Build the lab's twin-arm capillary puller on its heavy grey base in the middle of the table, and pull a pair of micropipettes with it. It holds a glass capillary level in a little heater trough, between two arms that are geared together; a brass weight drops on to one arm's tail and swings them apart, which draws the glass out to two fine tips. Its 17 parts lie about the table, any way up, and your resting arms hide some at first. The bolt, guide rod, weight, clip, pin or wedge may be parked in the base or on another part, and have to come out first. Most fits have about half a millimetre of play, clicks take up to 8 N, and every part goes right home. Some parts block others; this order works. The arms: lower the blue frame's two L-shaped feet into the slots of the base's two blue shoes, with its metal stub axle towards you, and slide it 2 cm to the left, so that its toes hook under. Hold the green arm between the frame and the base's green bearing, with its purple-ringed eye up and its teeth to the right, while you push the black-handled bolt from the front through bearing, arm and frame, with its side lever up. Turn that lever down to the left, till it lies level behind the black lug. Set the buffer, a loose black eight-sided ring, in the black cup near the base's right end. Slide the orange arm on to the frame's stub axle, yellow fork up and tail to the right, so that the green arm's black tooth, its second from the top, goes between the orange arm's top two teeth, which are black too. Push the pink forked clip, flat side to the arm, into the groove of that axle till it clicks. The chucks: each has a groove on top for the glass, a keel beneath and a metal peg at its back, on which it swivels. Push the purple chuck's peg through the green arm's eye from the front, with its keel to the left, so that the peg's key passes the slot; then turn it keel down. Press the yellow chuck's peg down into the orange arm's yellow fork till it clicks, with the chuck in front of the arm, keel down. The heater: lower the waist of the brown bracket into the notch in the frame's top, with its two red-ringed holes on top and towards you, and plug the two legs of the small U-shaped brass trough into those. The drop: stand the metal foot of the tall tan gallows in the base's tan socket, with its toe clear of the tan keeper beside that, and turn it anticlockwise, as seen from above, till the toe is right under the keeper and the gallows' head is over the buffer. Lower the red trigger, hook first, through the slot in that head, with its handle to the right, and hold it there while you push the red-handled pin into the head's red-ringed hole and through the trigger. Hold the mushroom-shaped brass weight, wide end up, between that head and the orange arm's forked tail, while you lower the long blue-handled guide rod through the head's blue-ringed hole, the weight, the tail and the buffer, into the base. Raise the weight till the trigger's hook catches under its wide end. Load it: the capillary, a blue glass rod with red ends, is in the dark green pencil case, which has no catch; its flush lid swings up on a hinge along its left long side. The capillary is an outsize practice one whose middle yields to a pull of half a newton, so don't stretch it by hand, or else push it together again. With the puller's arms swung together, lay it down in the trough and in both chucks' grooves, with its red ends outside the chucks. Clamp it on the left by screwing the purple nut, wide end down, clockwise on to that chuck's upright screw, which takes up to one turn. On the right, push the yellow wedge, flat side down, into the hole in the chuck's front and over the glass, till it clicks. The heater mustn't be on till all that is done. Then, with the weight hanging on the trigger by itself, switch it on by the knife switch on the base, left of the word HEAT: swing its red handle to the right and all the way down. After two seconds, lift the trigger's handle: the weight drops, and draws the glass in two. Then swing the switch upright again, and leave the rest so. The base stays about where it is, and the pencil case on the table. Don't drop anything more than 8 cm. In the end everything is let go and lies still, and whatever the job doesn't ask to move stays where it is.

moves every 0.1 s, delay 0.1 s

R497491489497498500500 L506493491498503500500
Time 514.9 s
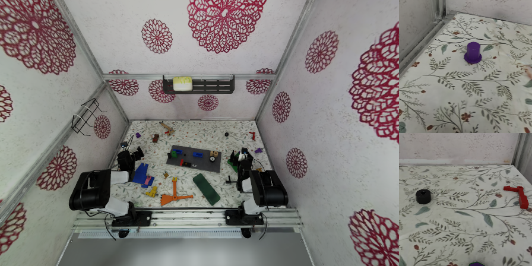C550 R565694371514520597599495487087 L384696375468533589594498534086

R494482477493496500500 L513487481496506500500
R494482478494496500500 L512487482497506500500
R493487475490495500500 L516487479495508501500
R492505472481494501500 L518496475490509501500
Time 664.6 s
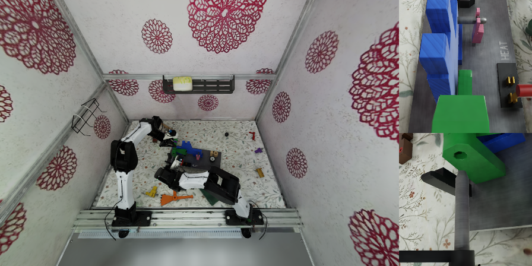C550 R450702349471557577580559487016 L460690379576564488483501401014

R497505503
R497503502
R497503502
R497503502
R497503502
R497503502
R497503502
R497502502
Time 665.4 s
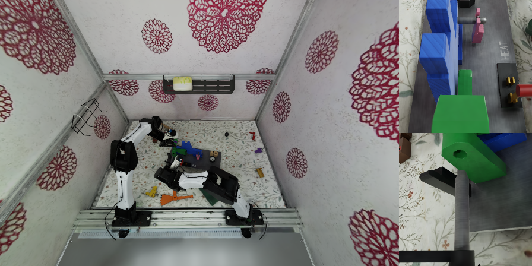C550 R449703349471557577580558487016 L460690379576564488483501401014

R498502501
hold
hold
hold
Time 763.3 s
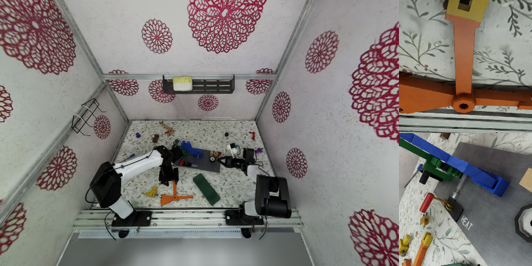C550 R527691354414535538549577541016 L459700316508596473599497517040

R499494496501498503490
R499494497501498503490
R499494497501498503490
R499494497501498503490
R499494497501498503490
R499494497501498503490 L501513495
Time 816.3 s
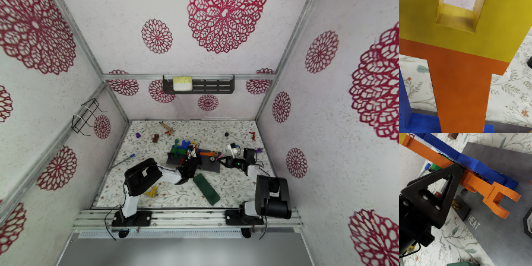C550 R527690353412532536546578543016 L495698373521525594596475486018

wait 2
L502507497498502502490
L503512495497503503490
L503516493496504504490
L503519492495504505490
L503519492495504505490
L504522491494505506490
L504525489493505507490
L504527488493506507490
L504530487492506508490
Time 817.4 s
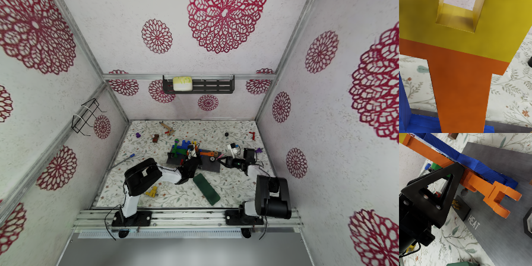C550 R527690353412532536546578543016 L495698373521525594596475486018

L504531487492506508490
L504531487492506508490
L504531487492506508490
L504531487492506508490
L504531487492506508490
L504530487492506508490
L504530487492506508490
L504529487492506508490
L504529487492506508490
L504529488492506508490
L504529488492506508490
L504529487492506508490
L504529487492506508490
L504529487492506508490
L504529487492506508490
L504529487492506508490
L503528488493506507490
L503528488493506507490
L501527490493505507490
L501527490493505507490
L501527490493504507490
L501527490493505507490
L501527490493505507490
L500527490493505507490
L501527490493505507490
L501527490493505507490
L501527490493505507514
L501527490493505507511
L501527490493505507509
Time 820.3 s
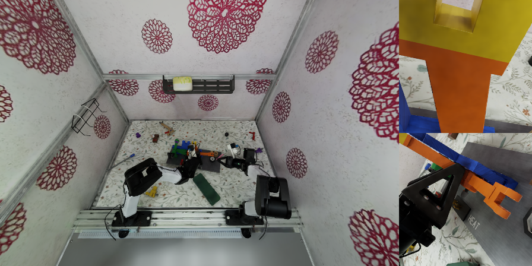C550 R527690353412532536546578543016 L495698373521526594596476485023

L499525491494503507500
L498524492494503507500
L498523493494503506500
L499522493495503506500
L498522493495503506500
L499522493495503506500
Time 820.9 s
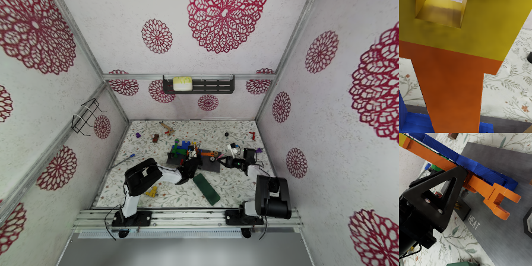C550 R527690353412532536546578543016 L495699373522527594596476484028

L499522493494503506500
L498522493494502506500
L498522493494502506500
L498522493494502506500
L498522493494502506500
L495518483494502506500
L492514473494502506500
L489510465494502506500
L486503464495501505500
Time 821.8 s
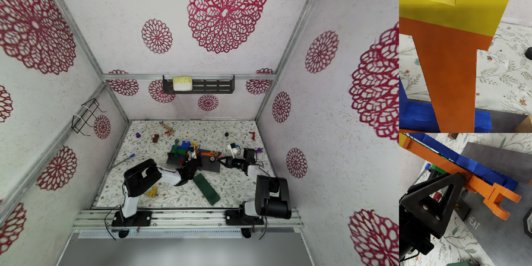C550 R527690353412532536546578543016 L494704366524533591597482482028

L488480479495504499500
L492452493497506492500
L492439503494510489500
L491443504491514490500
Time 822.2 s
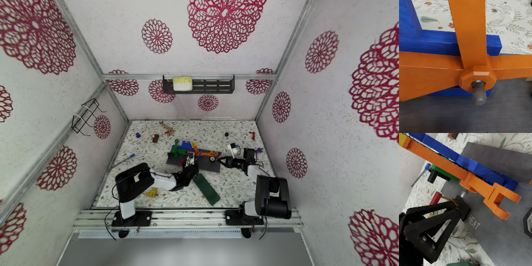C550 R527690353412532536546578543016 L491704359527542586596486477028

L489456501487517494500
L490465497486520496500
L493470494485523497500
L496467495486524495500
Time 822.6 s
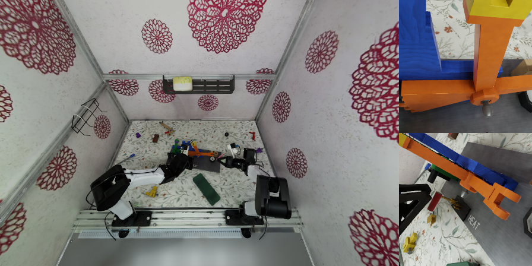C550 R527690353412532536546578543016 L483695360541556572591477466028

L498465495487524494500
L498466495488524493500
L498470494488525493500
L497473493488525493500
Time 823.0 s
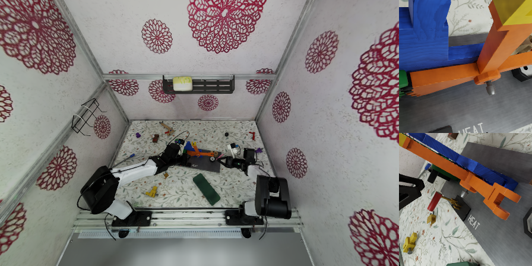C550 R527690353412532536546578543016 L479693360554568550583468455028

L498475493491523493500
L499480494492522494500
L501486494494518495500
L502487497496515495500
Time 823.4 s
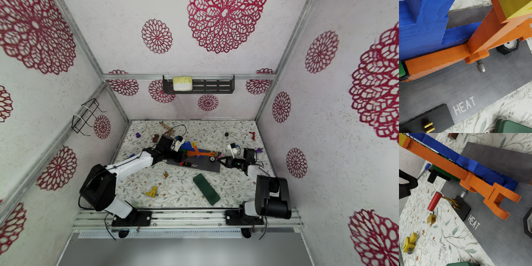C550 R527690353412532536546578543016 L476692358563572529573458447028

R496498492499504499490 L504484499501510495500
R492496483498509498490 L505480503504506495500
R487496477497516496490 L506478506506504495500
R482496478497521496490 L506477510507502495500
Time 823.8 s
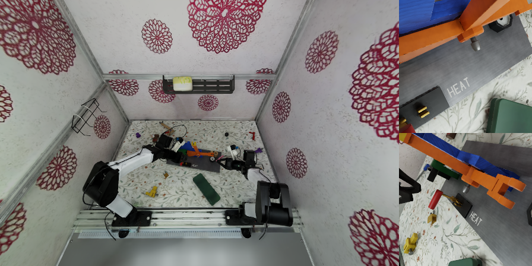C550 R524689347415534540549578540016 L475694355565574520569454444028

R478501489495526496490 L506477512508501495500
R477506498493530496490 L506477513508501495500
R475512512492533497490 L505477512508501495500
R476515522493535497490 L506477512508501495500
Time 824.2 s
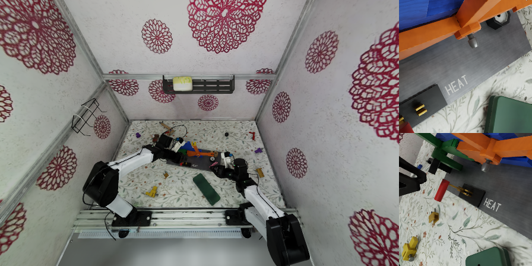C550 R511690339423541549559576529016 L476693355565573519568454444028

R486512527496533498490 L505477513508500495500
R488510532499532499490 L505477513508500495500
R485504536502530500490 L505477513508500495500
R475499538505527501490 L505477513508500495500
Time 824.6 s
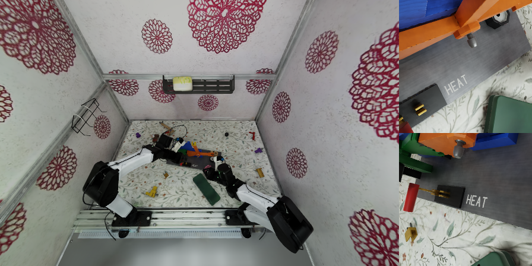C550 R504701341439553559570571507016 L476693355565573519568454444028

R470495540506525502490 L505477513508500495500
R469493541507524504490 L505477513508500495500
R471495539507522504490 L505479512508500495500
R473498536506520503490 L504483509506500496500
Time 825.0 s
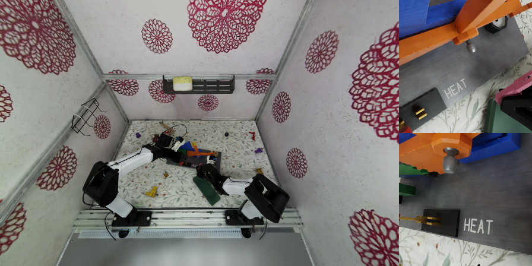C550 R494706348450556566573569497016 L476692356566572520568454443028

R478500532505518503490 L503487505505500497500
R483498526505515503490 L502489503504500498500
R491499524505512503490 L502490503504500498500
R495500522504510502490 L502490503504500498500
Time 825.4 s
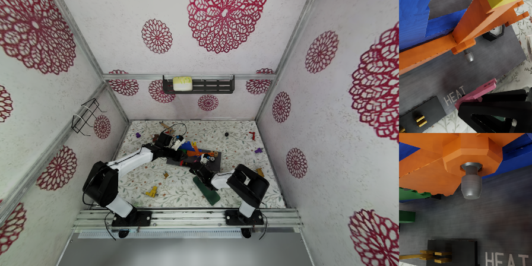C550 R486709356459555573572569488016 L477690357567571522567454442028

R498499518504508502490 L502490503503500498500
R499498517504506502490 L502490502503500498500
R501498516505505502490 L501490502503500498500
R501499518505505501490 L501491502503500498500
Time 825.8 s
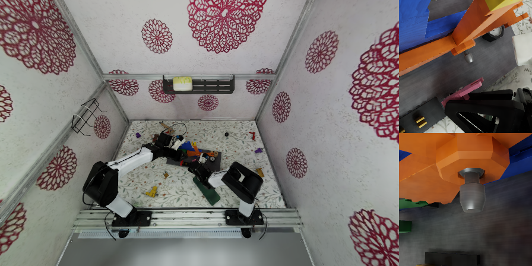C550 R484711358461555574571569486016 L477690358567571522567454442028

R501497516504505501490 L501491502503500498500
R500496515504504501490 L501491502503500499500
R500496515505503501490 L501491502503500499500
R501499516504503501490 L501491502503500499500
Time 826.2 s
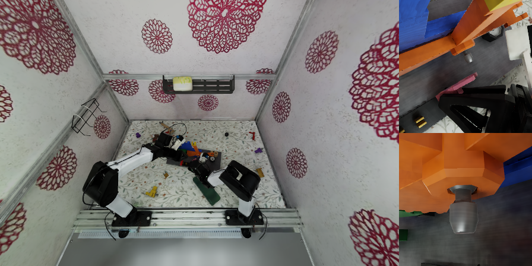C550 R485712360462555574571569486016 L477690358567571522567454442028

R501501515504503500490 L501491502503500499500
R499498513504502501490 L501492502503500499500
R498495510504502501490 L501492502503500499500
R498494509504502501490 L501493501
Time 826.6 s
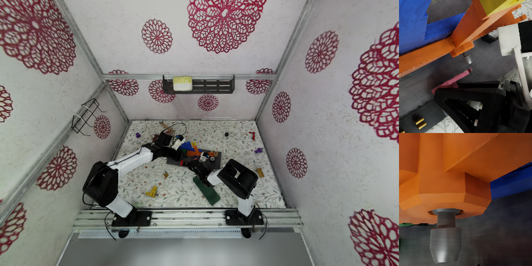C550 R485714363463554575571569485016 L477690358567570522567454441028

R498494508503502501490 L500493501
R498494508503502501490 L500493501
R499495508503502501490 L500494501
R499496507503502501490 L500494501
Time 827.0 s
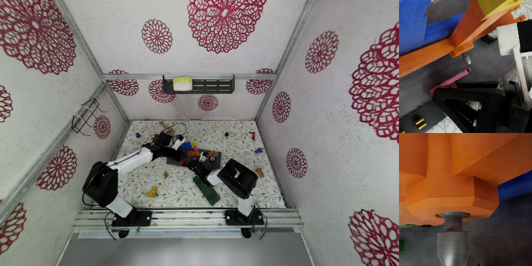C550 R485713363462554575570569485016 L477689358568570522567454441028

R500496507503502501490 L500494501
R500496507503502501490 L500494501
R500496507503502501490 L500494501
R500496507503502501490 L501494501
R500497507503502501490 L500494501
R500497506503502500490 L500495501
R500498505 L501496501
R500497505 L501497501
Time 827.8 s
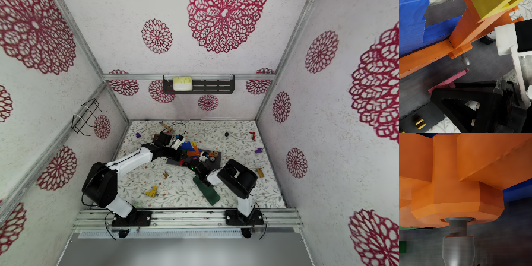C550 R485713363462553576570570486016 L477689358568570523567455441028

R500497505 L500497501
R500497505 L500497501
R500497505 L501497501
R500497505 L500497501
R501498505 L501497501
R501498504 L501497501
R501499502 L500497501
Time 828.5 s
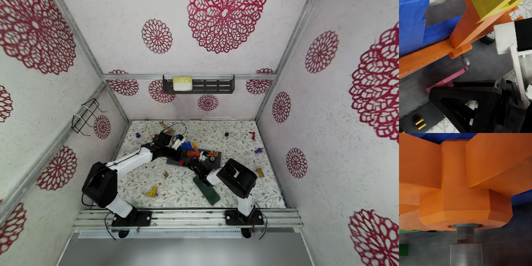C550 R484712364463552577570570486016 L477689358568570523567455441028

R501499502 L500497501
L501497501
L501497501
R502500504 L500497501
R502501507501502499490 L500497501
R503501507 L500497501
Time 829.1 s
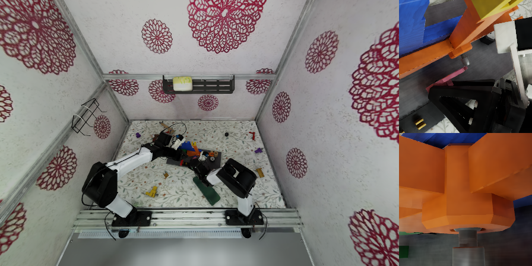C550 R484712365463552577570570487016 L477689358568570523567455441028

R503501506 L500497501
R503500504 L501497501
R502500504 L501497501
R502500504 L500498501
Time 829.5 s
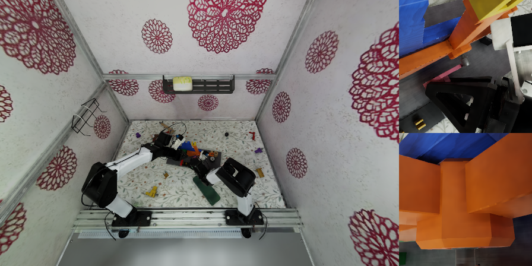C550 R485713366464552578570570486016 L477688358568570523567455441028

R502501504501501499490
R502501504
R502501504
R502500504
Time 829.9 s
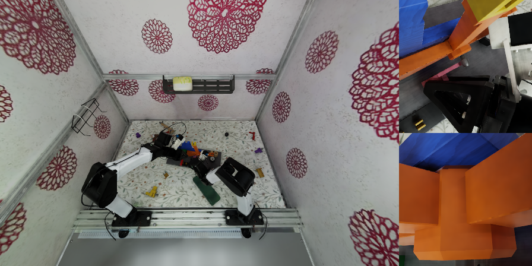C550 R485713367464552578571569486016 L477688358568569523566455441028

R502500504
R502500504
R502501504501501499490
R502501504
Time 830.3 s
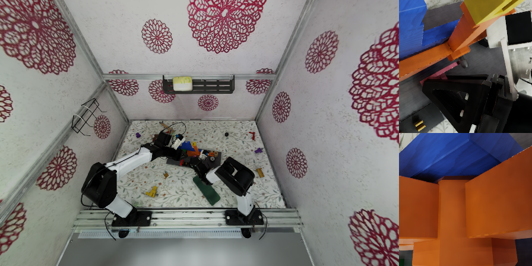C550 R485713368465551578571569486016 L477688358568569524566455440028

R501500503
R501500502
R502499502
R502500502
R502500501
R502500501
R502500501
R502500501
R502500501
R502500501
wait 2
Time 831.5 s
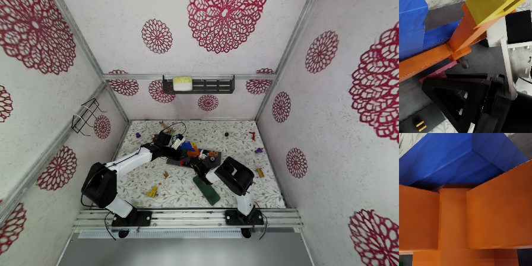C550 R485713368466551579571569487016 L477688358568569524567455440028

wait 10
R501502498
R501503496
R501503496
R501504496
R501504497
R501503498
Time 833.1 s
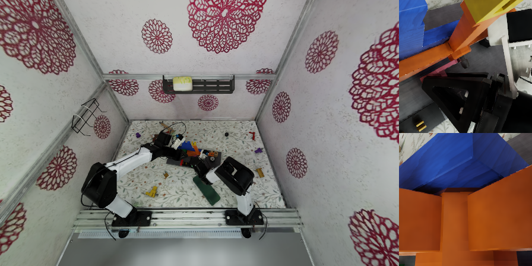C550 R485713369466550579571569487016 L477688358568569524567455440028

R500503498
R500502499
R500502499
R500502499
R500502499
R500502499
R500503499
R500502499
R500502499
R500502499
R500502499
R500502499
R500502499
R500502499
R500502499
R500502499
R500502499
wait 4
R500499500
R500498500
R501497500
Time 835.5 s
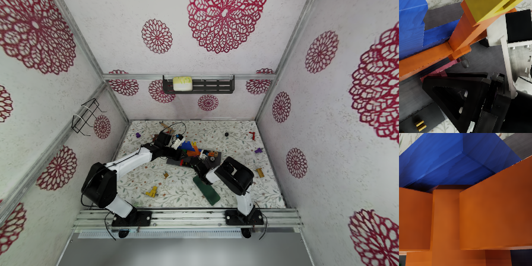C550 R486713368466551579571569486016 L477688358568569524567455440028

R502496500
R502495500
R503494501
R503493501
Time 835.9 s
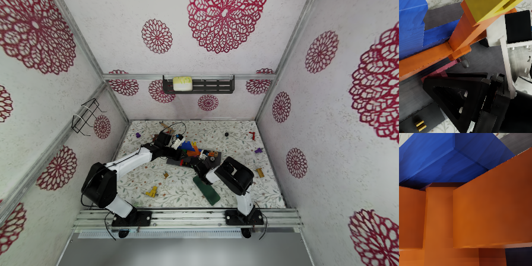C550 R486714368466552579572568486016 L477688358568569524567455440028

R503493500
R503492500
R503491500
R503491500
R504490500
R504490500
R503490499
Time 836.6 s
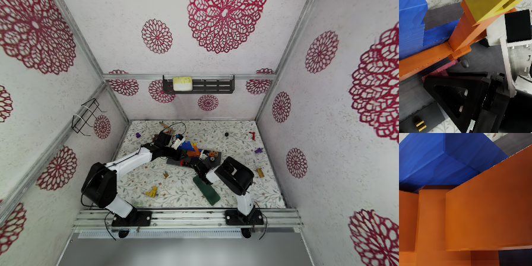C550 R486714368467552579572568485016 L477688358568569524567455440028

R503490499
R503490500
R503490500
R502490500
R503490500
R502490500
R502490499
R503490500
R503490500
R502490500
R502490500
R502490500
R502490500
R502490500
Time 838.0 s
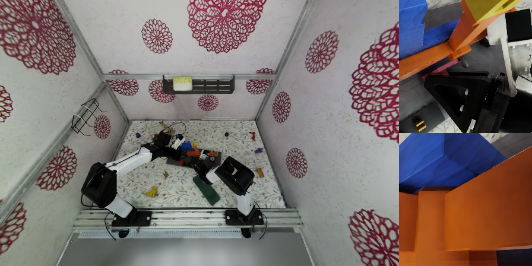C550 R487714368467552579572568485016 L477688358568569524567455440028

R502491500
R501494500
R500498500
hold
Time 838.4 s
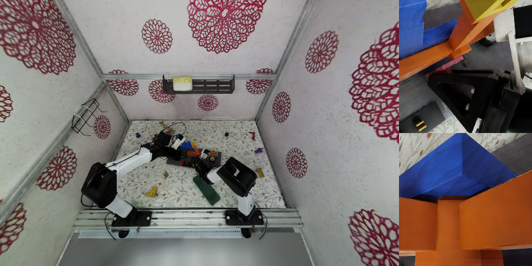C550 R487712368466551579571569486016 L477688358568569524567455440028

hold
R501496502502501501490
R503493504503503502490
R505490506504504502490
R506488508505505502490
R507485510506506503490
R508483512507507503490
R509481514507507503490
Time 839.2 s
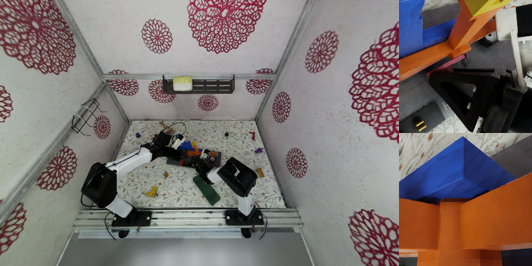C550 R488711369467551580571569486016 L477688358568569524567455440028

R510479515508508503490
R512477517509509504490
R513474519510510504490
R513474519510510504490
R513474519510510504490
R513474519510510504490
R512474519510510504490
R510479515508508503490
R507483512507507503490
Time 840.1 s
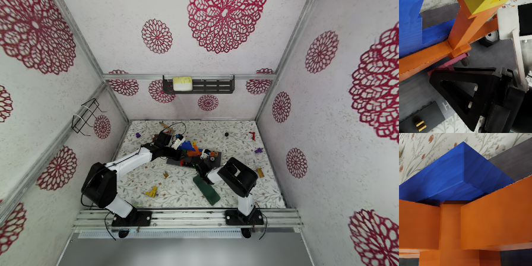C550 R488711369467550580571569486016 L477688358568569524567455440028

R505487509505505502490
R503490507504504502490
R503490507504504502490
R502493505503503501490
R501495503502502501490
R500497502501501501490
R499499500501500501490
R498502499500499500490
R496504497499498500490
R496504497
R496504497
R497504497
R497504497
R496504497
R496504497
R496504497
R497504497
R496504497
R497504497
R497504497
R496503497
R497504497
R497504497
R497504497
R497504497
R497504497
R497504497
R497503498
R497503498
R497503498
R497503498
R497503498
R497503498
R497503498
R497503498
R500499501500500500490
R503495504502502501490
R506491507503503501490
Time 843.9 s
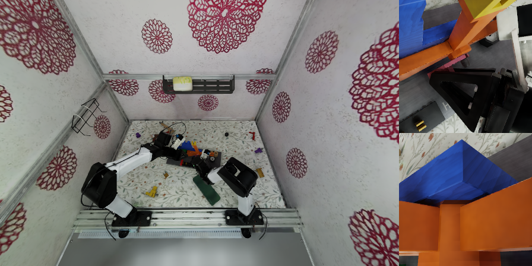C550 R488711368466551579571569486016 L477688358568569524567455440028

R508487509504504502490
R510484511505505502490
R511481512506507502490
R513478514506508502490
R515474516507509503490
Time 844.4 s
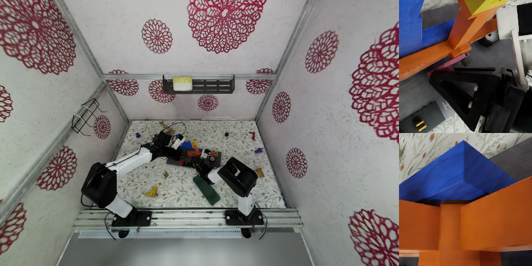C550 R488711369466550579571569487016 L477688358568569524567455440028

R517471518508510503490
R519468520509511504490
R521464522510512504490
R522461524511513504490
R522463524511513504490
R520464523511513504490
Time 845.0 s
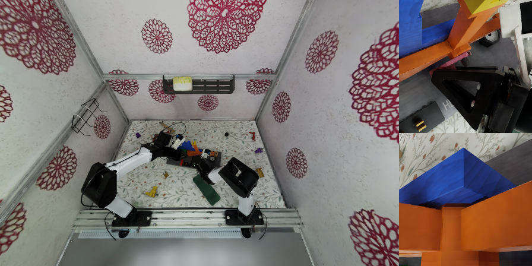C550 R488710368466550579571569486016 L477688358568569524567455440028

R520466524512513504490
R520466524512514504490
R521466524512514505490
R521465525512514506490
R520464525512513506490
R519462526512512507490
R517461525512511507490
R516460525511511506490
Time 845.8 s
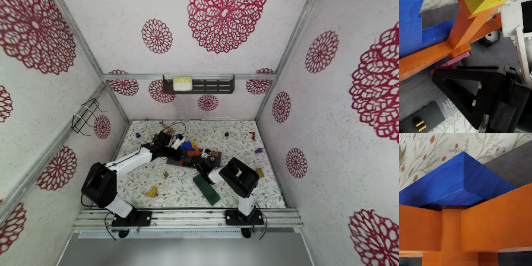C550 R488710368465550579571570487016 L477688358568569524567455440028

R516461524511511505490
R515462523510511503490
R516465522511512502490
R517467521511513501490
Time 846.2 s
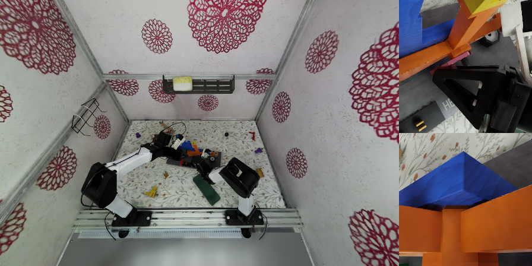C550 R488710368465551579571570487016 L477688358568569524567455440028

R518469521511514501490
R520470522511515502490
R521470523512516503490
R522470524512516503490
R522468525513516505490
R521466526513516506490
R520464526513515506490
R519462527513514507490
R517462526512513506490
R516462525512512506490
R516464524512513505490
R517465523511513504490
R517465523512513504490
R518466523512514504490
R518466524512514504490
R518466524512514504490
R518466523512514504490
R518466523512514504490
R516470521510512504490
R514474518509511503490
R512477516507509503490
R510481513506508502490
R509484511505507502490
R507488508503505501490
R507488509503505501490
R506490507502504501490
R505493505502503501490
R504494504501503500490
R503497502500502500490
R502499501499501500490
R500501499498500500490
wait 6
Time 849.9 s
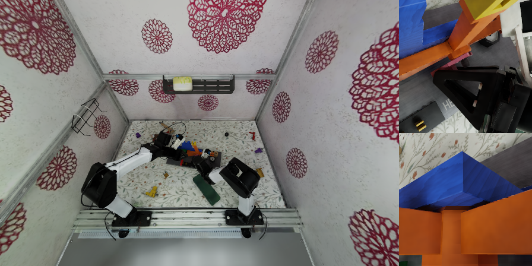C550 R488710368464551578571569487016 L477688358568569524567455440028

hold
hold
R501499500500500500514
R501499500500500500510
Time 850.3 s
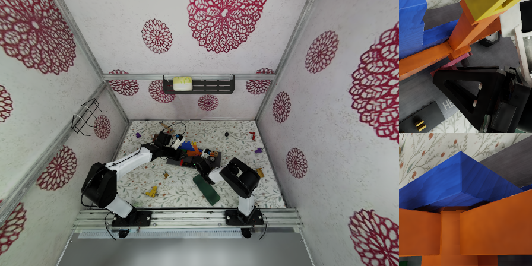C550 R488710368464552578571569486016 L477688358568569524567455440028

R501499501500500500508
R501498501
R500497501
R500496502
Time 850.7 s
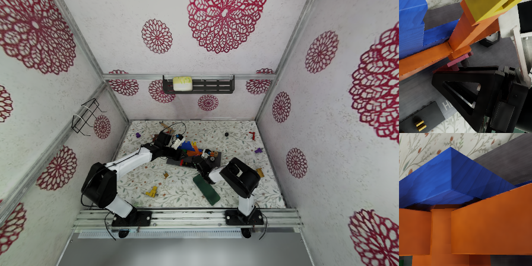C550 R489711368465553577571569485025 L477688358568569524567455440028

R500496502
R500496502
R500495502
R500495502
R500495502
R500495502
R500495502
R500495502
R500495502
R500496502
R499496502
R499497501
R499497501
R499497501
R499497501
R499497501
R499497501
R500498501
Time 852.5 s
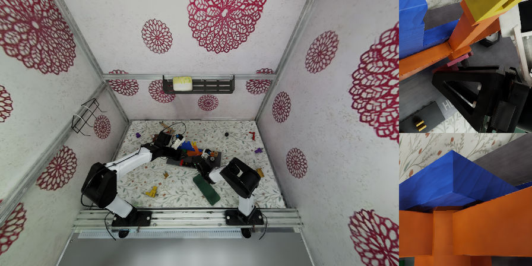C550 R489710368464553577571569485025 L477688358568569524567455440028

hold
hold
hold
hold
